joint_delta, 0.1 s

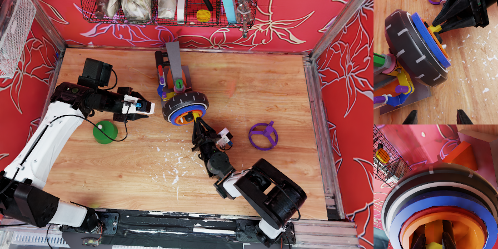R joints 45 107 25 84 23 117, 344 -58 133, 93 36 2, -15 44 -89, 17. L joints -14 94 87 -57 38 81, 342 112 221, 19 -68 -71, -93 11 -35, 37. Camera 24 -38 890, 38 2 -93, 5 -100 -1

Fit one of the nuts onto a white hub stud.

R500500499502500499520 L500500500500500500501
